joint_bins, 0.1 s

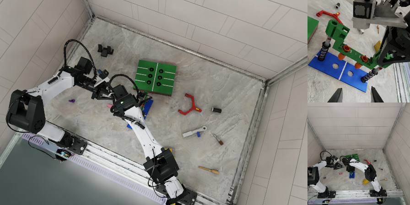R joints 54 121 110 -81 -2 55, 232 21 131, -4 -2 -100, 2 100 -2, 26. L joints 3 97 59 -46 73 54, 294 152 162, 5 -95 -31, -85 -20 48, 33. Camera 128 -128 1012, 24 10 -97, 40 -92 0

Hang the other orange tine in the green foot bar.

128 128 128 128 128 128 0 128 128 128 128 128 128 89
